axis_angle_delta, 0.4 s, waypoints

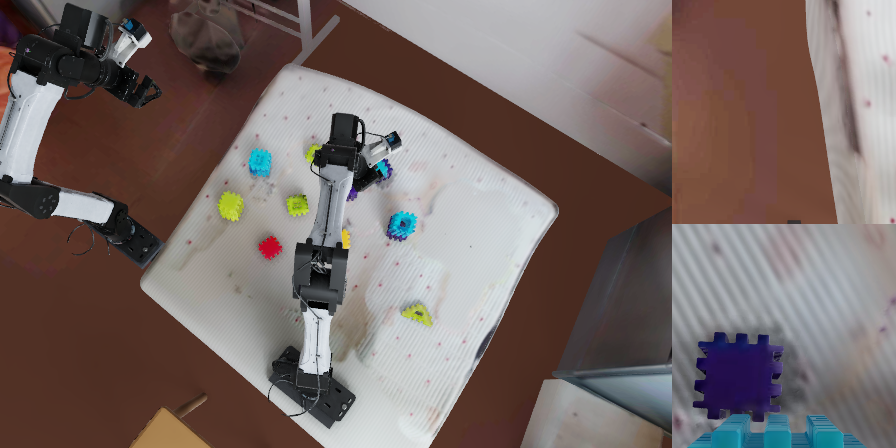R 479 -132 130, 51 -23 -83, -44 -90 -2, 48. L 274 352 315, 48 0 -87, -1 -100 0, 95. Camera 30 -353 1234, 25 18 -95, 60 -80 0

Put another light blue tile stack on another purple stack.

right position: 1.3 1.6 -1.8; rotation: -0.60 0.08 -0.80 3.1; gripper: 3.2
left position: 0.0 0.0 0.0; gripper: 9.5
